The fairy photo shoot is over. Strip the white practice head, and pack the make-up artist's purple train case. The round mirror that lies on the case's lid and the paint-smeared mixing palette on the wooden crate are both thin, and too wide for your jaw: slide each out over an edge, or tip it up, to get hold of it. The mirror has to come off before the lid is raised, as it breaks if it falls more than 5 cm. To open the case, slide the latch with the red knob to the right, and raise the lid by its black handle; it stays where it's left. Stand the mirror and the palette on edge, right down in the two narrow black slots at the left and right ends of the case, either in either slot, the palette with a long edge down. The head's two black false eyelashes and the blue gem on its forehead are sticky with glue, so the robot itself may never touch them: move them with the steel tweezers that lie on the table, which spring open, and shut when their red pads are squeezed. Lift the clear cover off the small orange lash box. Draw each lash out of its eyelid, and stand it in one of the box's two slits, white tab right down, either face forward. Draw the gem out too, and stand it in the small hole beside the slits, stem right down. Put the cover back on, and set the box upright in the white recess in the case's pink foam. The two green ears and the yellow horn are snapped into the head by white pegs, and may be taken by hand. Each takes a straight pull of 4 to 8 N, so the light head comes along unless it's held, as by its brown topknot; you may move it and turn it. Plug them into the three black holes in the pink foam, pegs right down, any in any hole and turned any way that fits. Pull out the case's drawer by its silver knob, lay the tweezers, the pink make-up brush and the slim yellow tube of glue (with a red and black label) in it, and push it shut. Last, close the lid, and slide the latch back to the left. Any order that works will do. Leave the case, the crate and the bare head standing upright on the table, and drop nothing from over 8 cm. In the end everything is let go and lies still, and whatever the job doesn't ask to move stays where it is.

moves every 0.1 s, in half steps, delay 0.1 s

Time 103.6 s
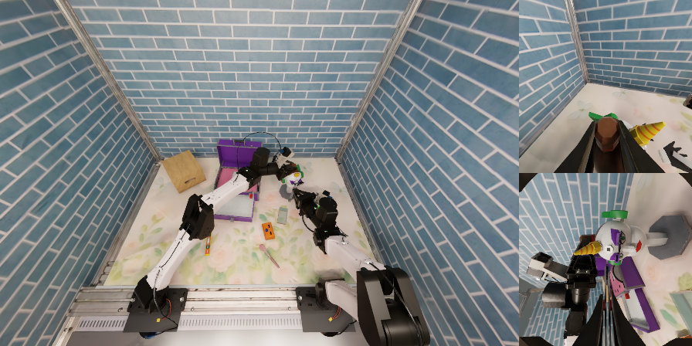C550 R542665353456519588507598483011 L545657387594521528529500404028

R503524495491502496500
R503522495491502499500
R503522495491502499500
R503518495492502497500
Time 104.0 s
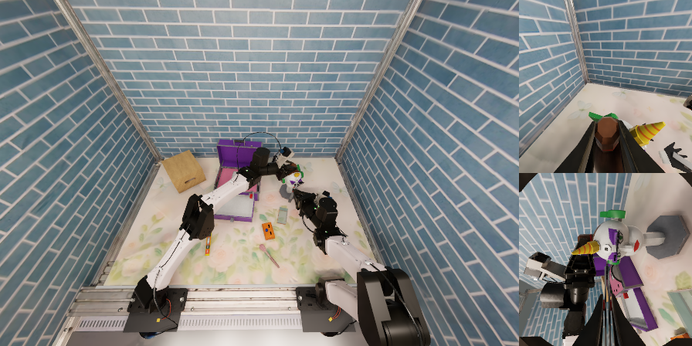C550 R542666353456520587507598481011 L545657387594521528529500404028

R502512497
R503506499
hold
hold
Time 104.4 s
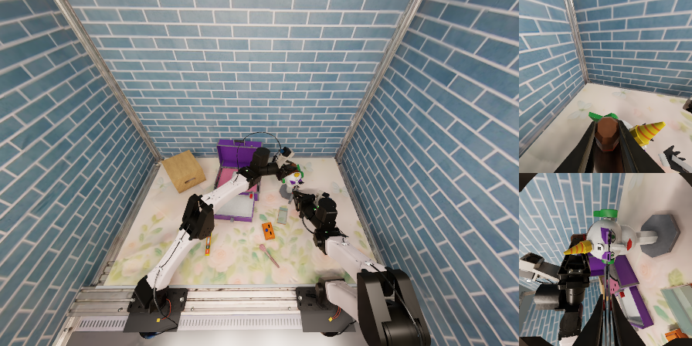C550 R542668352456523587508597478011 L545657387594521528529500404028

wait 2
R505488484501500498500
R509476468499498497500
R497484457494492487500
R485504457486486477500
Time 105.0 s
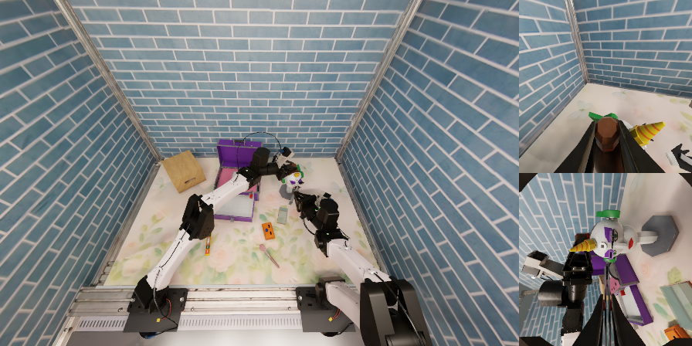C550 R543665350457522587509598480011 L545657387594521528529500404028

R466534457469474459500
R453540455461466446500
R445532448460458433500
R446538439460454426500
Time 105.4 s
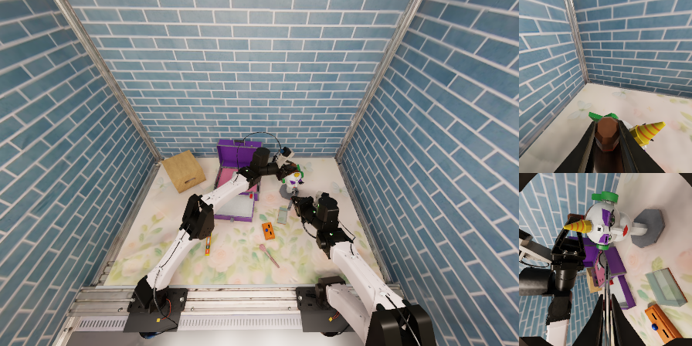C550 R539666343452540578530591472011 L545657387594521528529500404028

R455554433458450421500
R464566431458448418500
R471570431461446417500
R472564432464442420500
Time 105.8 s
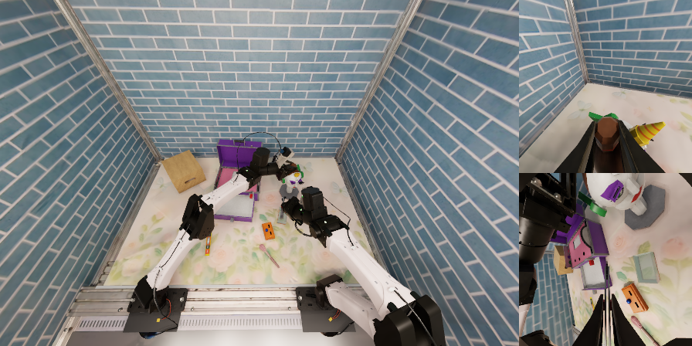C550 R530669336453568557567569472011 L545657387594521528529500404028

R475556436468440420500
R478552438470438421500
R481550440472434425500
R485548443474434426500
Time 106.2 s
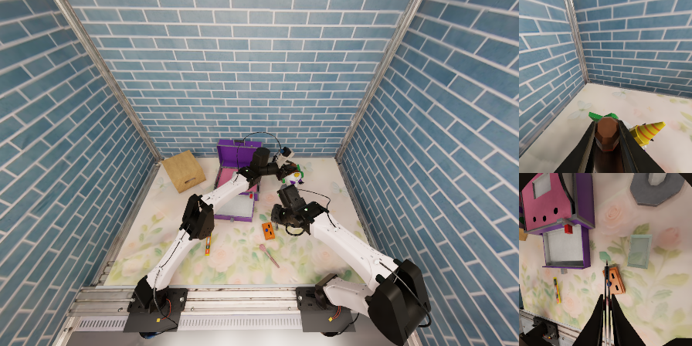C550 R523675327471591529595531496011 L545657387594521528529500404028

R493550452478446438500
R499550461482456450500
R511548476488476466500
R513544487492488478500
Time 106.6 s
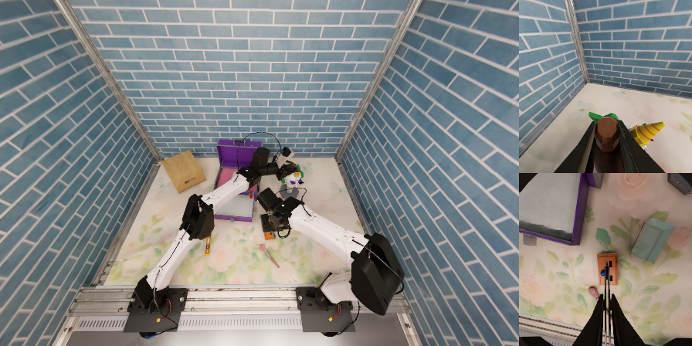C550 R520682323490598515598507519011 L545657387594521528529500404028

R510530495496496488500
R509524494497498491500
R506516494497500493500
R504514493496500495500
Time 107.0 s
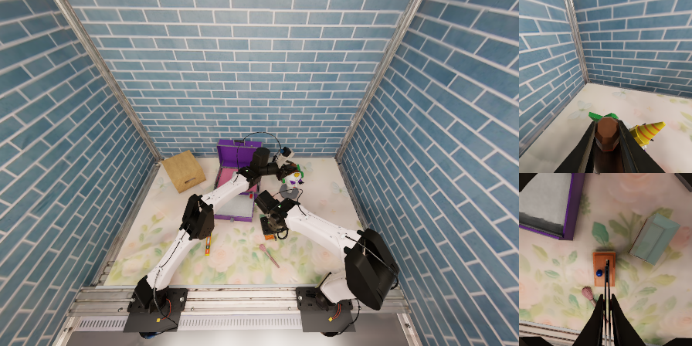C550 R521684323492599515598505521011 L545657387594521528529500404028

R504514493496500495500
R505512492494500494500
R504512493496500495500
R504508493
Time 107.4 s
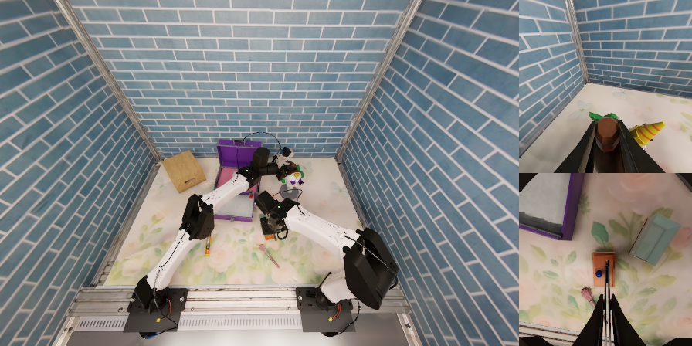C550 R521685323493599514598504522011 L545657387594521528529500404028

R503504495
R504500498
hold
R502500497
hold
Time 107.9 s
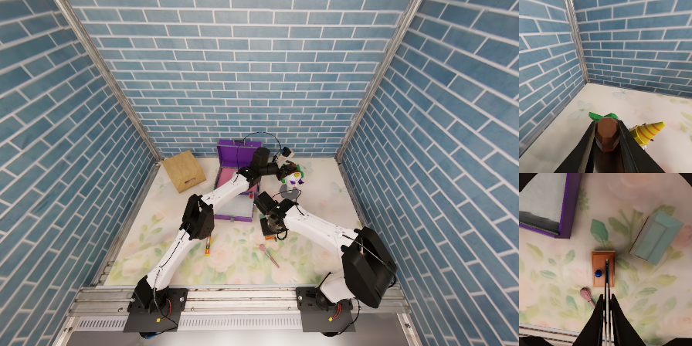C550 R521686322494599514598503522011 L545657387594521528529500404028

hold
hold
hold
hold
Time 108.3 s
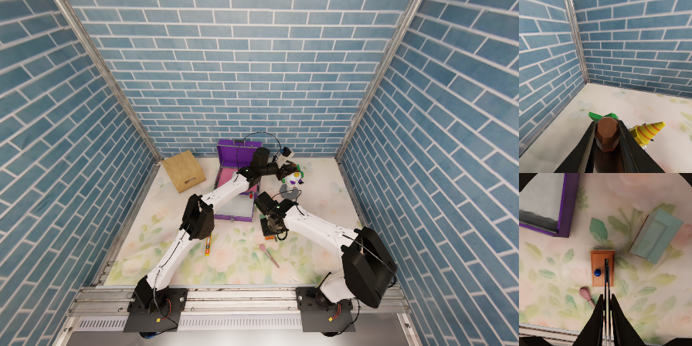C550 R521686322494599513598503522011 L545657387594521528529500404028

hold
R499502502498502499500
R497506501
R497508501
R497506501498500499500
R499506502498500499500
R499508502497500498500
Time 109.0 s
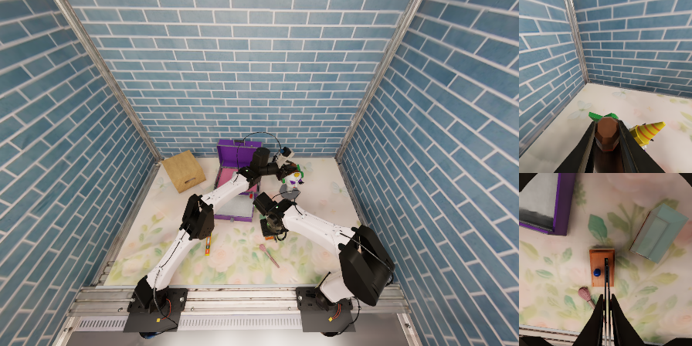C550 R521687321496599511598502521011 L545657387594521528529500404028

R499506502
hold
R498498503
R498496503
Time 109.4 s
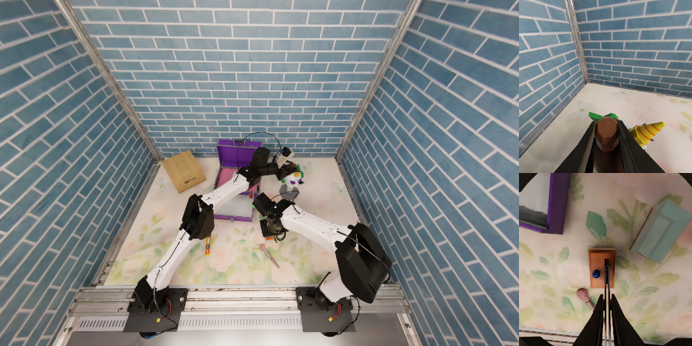C550 R521688321497599510598501521011 L545657387594521528529500404028

R498496503
R498496503
R498496503
R498496503
R498496503
R498498503
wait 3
R499498497
R500496493
R499496494
R500496496
R500496496
R500496496
R499502497
R500506500
R500506500
R500506500
R500506500
R500506500
R501506498
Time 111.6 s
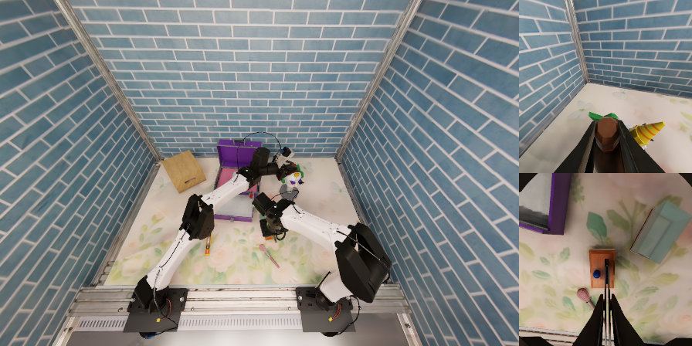C550 R521688321497599510598501521011 L545657387594521528529500404028

R502506497
R501504498
hold
hold
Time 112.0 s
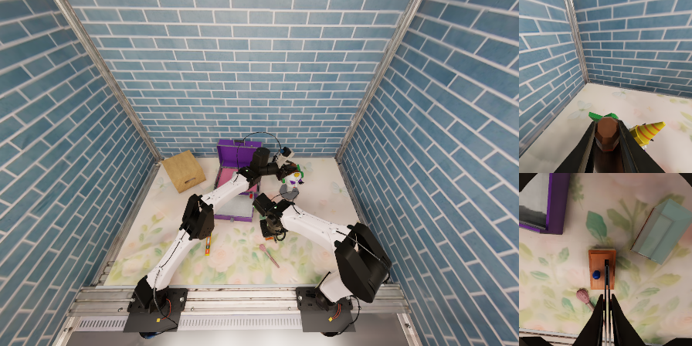C550 R521689321497599510598501521011 L545657387594521528529500404028

hold
R501498498500500500507
R500498500500500500507
R501500498500500500505
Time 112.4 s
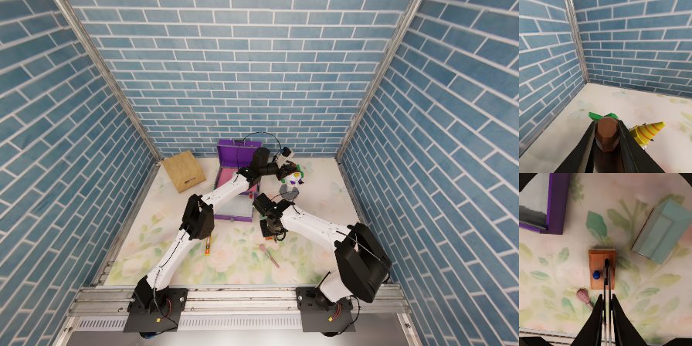C550 R521689321497599510598501521018 L545657387594521528529500404028

hold
hold
hold
R500490500
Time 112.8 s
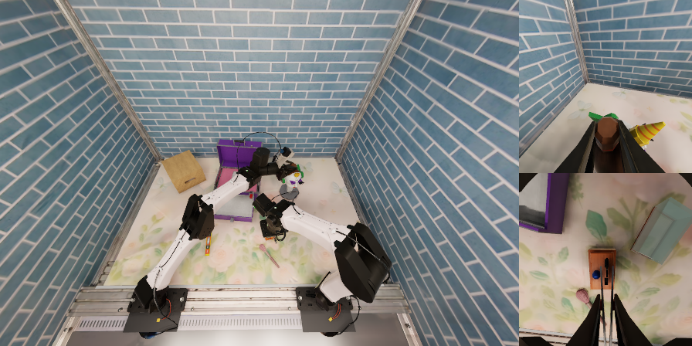C550 R521689321497599510598501521019 L545657387594521528529500404028

R500482500
R500476500
R500470500
R498466503
R495464504
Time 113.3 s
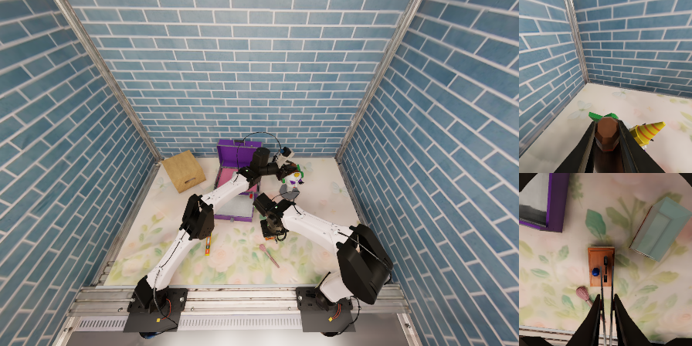C550 R522687321497599510598501521019 L545657387594521528529500404028

R498472503
R499480502
R500486500
R499486502
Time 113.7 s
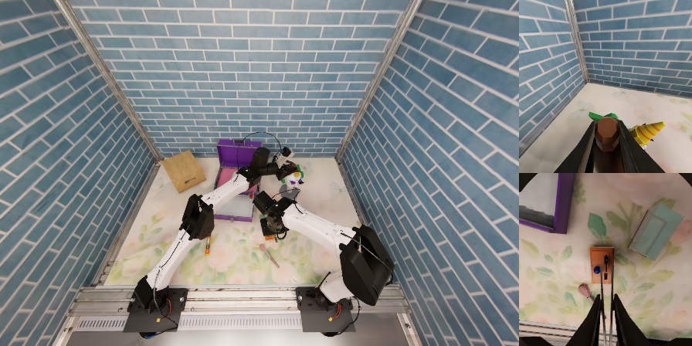C550 R522685321497599510598501521019 L545657387594521528529500404028

R498486503
R498488503
R499492502
hold
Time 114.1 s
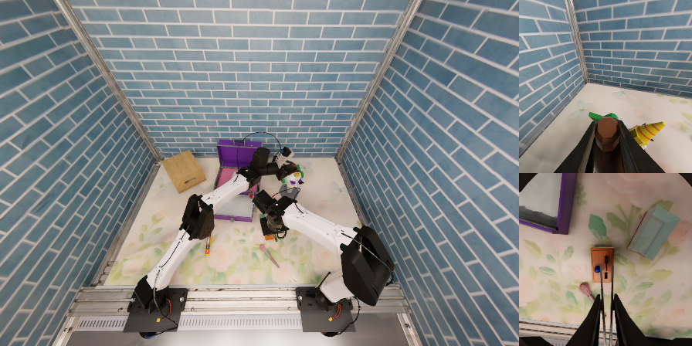C550 R521684321497599510598501521019 L545657387594521528529500404028

hold
hold
hold
R501478503502502501500
R501456506502504504500
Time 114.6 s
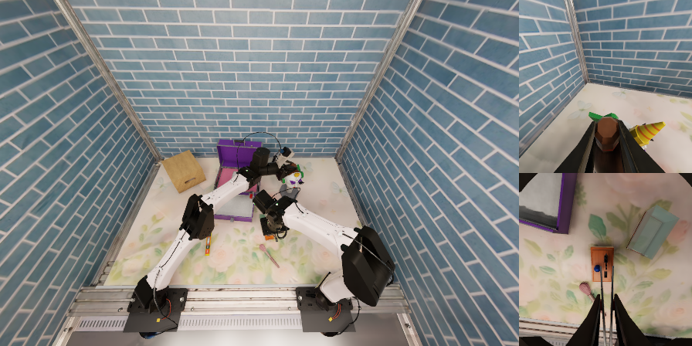C550 R522683321497599510598501521019 L545657387594521528529500404028

R514442516505518515500
R525440524505530525500
R546450532507548538500
R549456541507558548500
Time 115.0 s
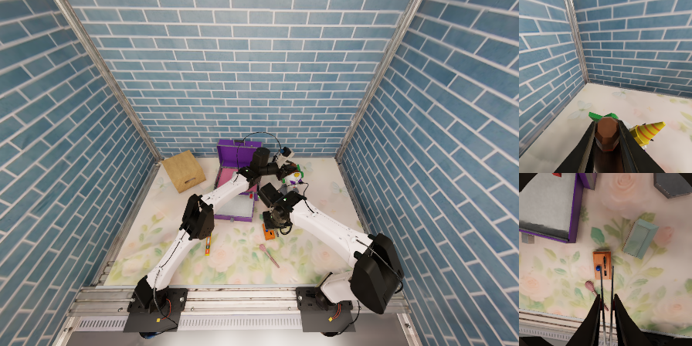C550 R524674324489598515599509513019 L545657387594521528529500404028

R548468548511562557500
R545480553513562561500
R540486559517558566500
R538482570522558569500
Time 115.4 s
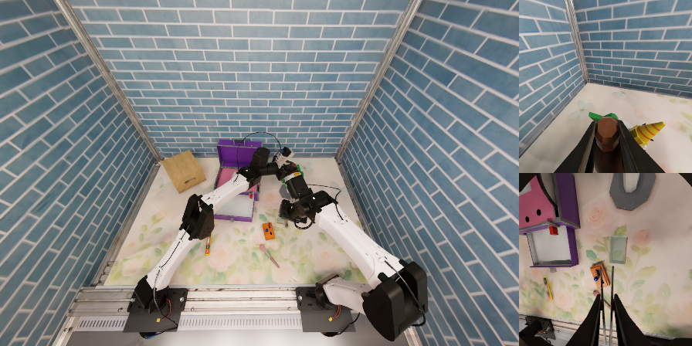C550 R535669329473592529592533481019 L545657387594521528529500404028

R538476577528556571500
R539472583533554571500
R543468588539550573500
R547466593543546573500
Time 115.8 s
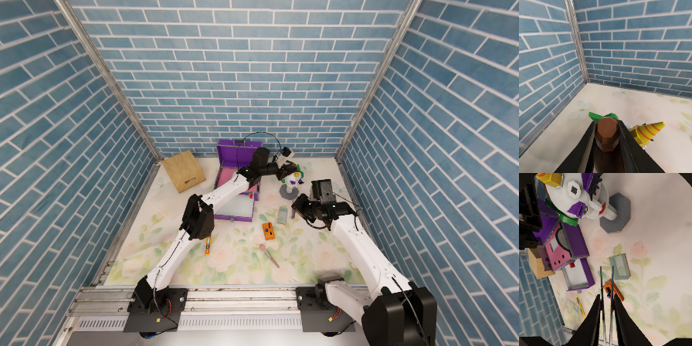C550 R544669337460577550567562458019 L545657387594521528529500404028

R547466593546540568500
R547464593551536564500
R545466589551528557500
R547472583550524551500
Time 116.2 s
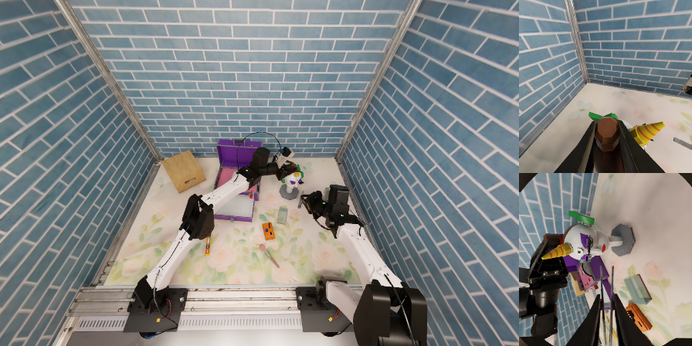C550 R554670349456550574528586458019 L545657387594521528529500404028

R533474567544516538500
R520472551541512529500
R502468534534504517500
R495474523527502510500
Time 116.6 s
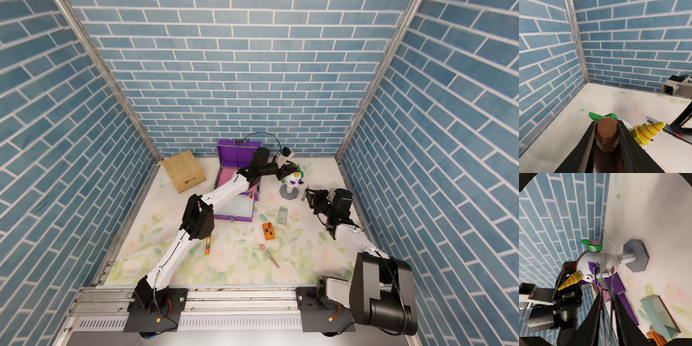C550 R557672357457534583511594467019 L545657387594521528529500404028

R484482514520500506500
R476492508514498504500
R478502505508498503500
R488506504506500502500
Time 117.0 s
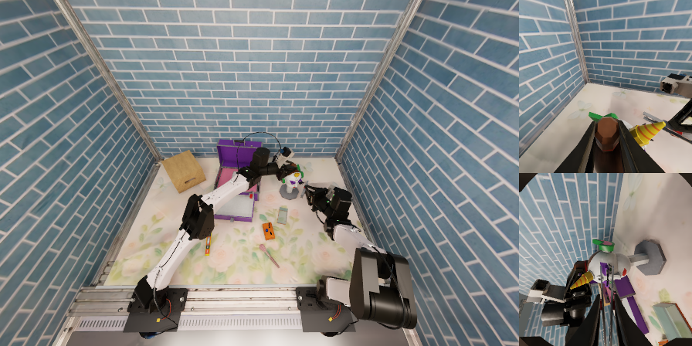C550 R555668359455526586507596474019 L545657387594521528529500404028

R498508503
R501508503
R500510500
R500510500
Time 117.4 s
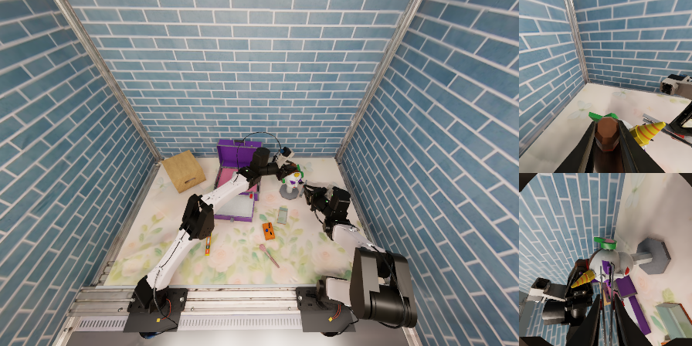C550 R554668359455525586507597475019 L545657387594521528529500404028

R499508502
hold
R499492502
R500494500
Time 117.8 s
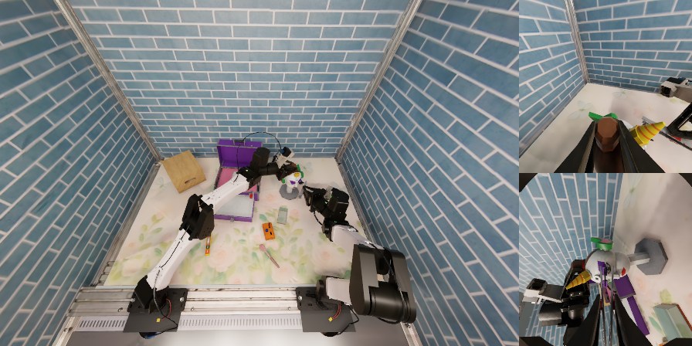C550 R554670360455524586507597476019 L545657387594521528529500404028

hold
hold
hold
hold
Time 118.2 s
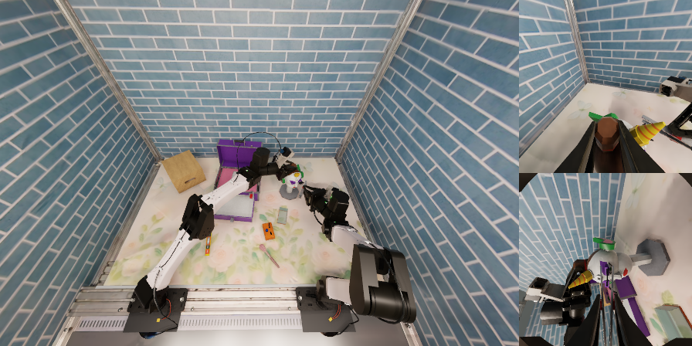C550 R554669360456524586507597477019 L545657387594521528529500404028

R494500498
R487500499
R481500500
R481500500
R487498501
R489498502
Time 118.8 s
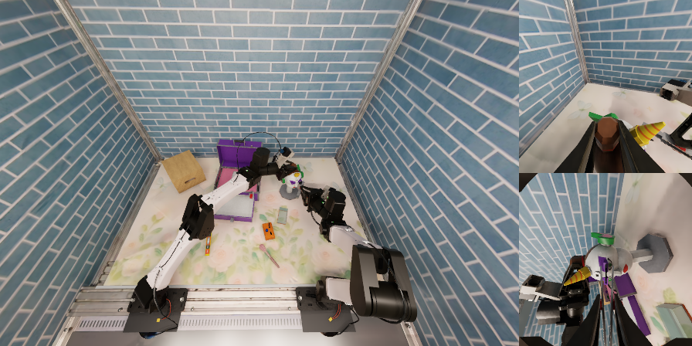C550 R551670359455525586507597476019 L545657387594521528529500404028

R489496502
R487496501
R494498501
hold
